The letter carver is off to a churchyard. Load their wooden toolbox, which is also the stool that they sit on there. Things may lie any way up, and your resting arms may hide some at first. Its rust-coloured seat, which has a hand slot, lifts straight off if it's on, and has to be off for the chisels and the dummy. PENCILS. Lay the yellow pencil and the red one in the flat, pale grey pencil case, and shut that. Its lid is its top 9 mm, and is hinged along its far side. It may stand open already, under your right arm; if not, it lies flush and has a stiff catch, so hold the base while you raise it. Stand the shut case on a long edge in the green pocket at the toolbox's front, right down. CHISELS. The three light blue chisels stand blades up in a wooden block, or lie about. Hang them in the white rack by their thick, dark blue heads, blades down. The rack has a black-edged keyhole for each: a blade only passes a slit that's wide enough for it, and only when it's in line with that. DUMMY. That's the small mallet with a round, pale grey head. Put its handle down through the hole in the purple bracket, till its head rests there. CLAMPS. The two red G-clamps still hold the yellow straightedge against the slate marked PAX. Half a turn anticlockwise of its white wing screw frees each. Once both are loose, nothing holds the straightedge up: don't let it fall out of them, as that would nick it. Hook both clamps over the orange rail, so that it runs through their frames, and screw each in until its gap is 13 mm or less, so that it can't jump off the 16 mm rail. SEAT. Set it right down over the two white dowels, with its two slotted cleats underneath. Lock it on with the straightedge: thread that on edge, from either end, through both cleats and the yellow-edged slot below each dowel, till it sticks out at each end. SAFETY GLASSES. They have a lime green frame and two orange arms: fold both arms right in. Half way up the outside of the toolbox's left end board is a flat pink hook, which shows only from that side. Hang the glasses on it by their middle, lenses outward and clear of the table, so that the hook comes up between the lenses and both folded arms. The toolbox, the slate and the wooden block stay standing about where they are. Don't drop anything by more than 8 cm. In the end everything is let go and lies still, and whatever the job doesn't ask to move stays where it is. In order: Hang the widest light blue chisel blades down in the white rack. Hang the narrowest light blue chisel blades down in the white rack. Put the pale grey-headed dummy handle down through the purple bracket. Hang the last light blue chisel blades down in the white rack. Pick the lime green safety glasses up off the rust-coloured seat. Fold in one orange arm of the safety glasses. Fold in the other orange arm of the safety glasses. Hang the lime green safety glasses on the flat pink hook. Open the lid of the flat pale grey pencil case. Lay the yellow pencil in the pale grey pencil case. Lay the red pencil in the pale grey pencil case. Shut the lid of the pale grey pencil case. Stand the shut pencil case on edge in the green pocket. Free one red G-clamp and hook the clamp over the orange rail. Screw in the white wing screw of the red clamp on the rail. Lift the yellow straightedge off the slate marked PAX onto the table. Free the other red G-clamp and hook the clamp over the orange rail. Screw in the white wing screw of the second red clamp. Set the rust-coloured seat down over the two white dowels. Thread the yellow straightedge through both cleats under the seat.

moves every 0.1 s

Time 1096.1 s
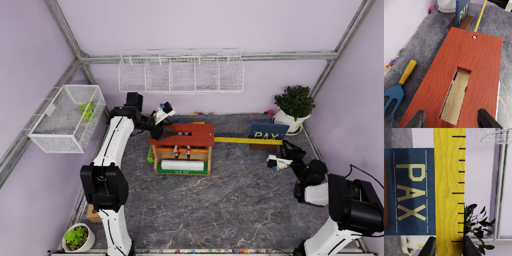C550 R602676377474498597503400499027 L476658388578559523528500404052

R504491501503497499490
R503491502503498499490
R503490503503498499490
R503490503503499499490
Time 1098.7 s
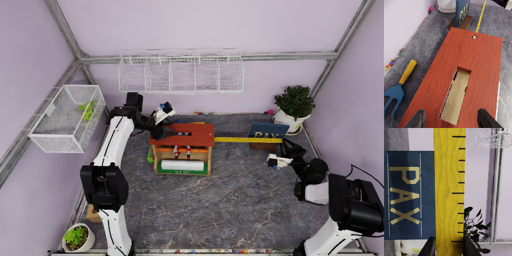C550 R601674377472496596502400497027 L476658388578559523528500404052

hold
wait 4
R500502500
R498502500
R495502501
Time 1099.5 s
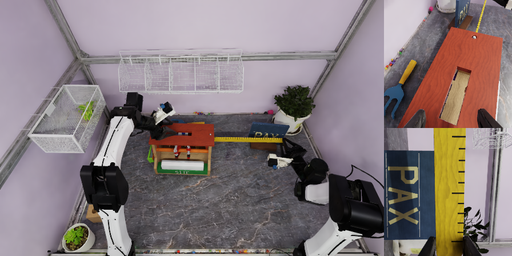C550 R601673377472496596502400496027 L476658388578559523528500404052

R493502501
R492502502
R491501501
R492501501
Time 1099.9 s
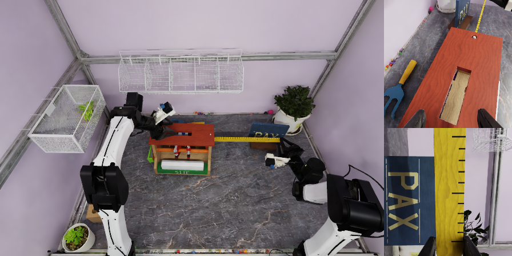C550 R598673378472496596501400496027 L476658388578559523528500404052

R492501501
R492502501
R494502501
R495502501
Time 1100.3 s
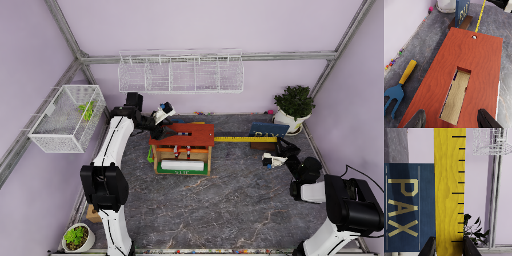C550 R595673379471496596501400496027 L476658388578559523528500404052

R495502501499500501490
R496502501
R498502500
hold
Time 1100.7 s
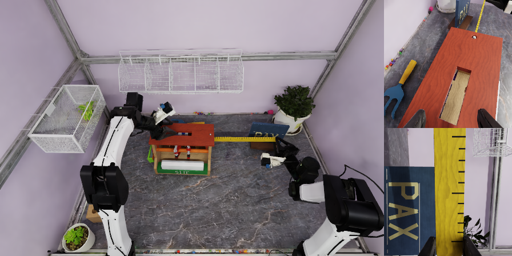C550 R594673379471496596501400496027 L476658388578559523528500404052

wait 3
R489502500
R478502500
R465502500
R461502499
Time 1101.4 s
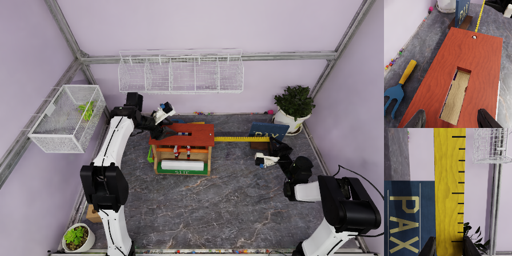C550 R586673380470496595502400497027 L476658388578559523528500404052

R473502498
R474502498500503501490
R471502498500503501490
R473502498
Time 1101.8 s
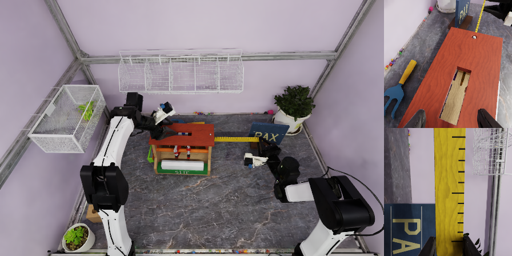C550 R574673379470496595502400497027 L476658388578559523528500404052

R471501500500503501490
R469501501
R472501502
R469501505
